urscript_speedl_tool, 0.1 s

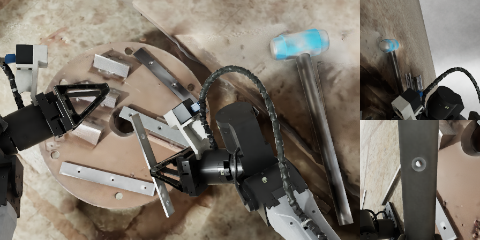R -34 888 156, -86 50 4, 46 74 49, 23. L -122 758 249, 87 11 48, 22 -96 -18, 76. Camera 1049, 0 96 27, 100 0 0

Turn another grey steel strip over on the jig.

speedl(in_tool([0.005, 0.016, -0.050, 0.42, 0.35, 0.50]), a=5) # right
rq_move(255) # right
speedl(in_tool([-0.063, -0.005, 0.040, -0.27, -0.23, -0.01]), a=5) # left
rq_move(46) # left
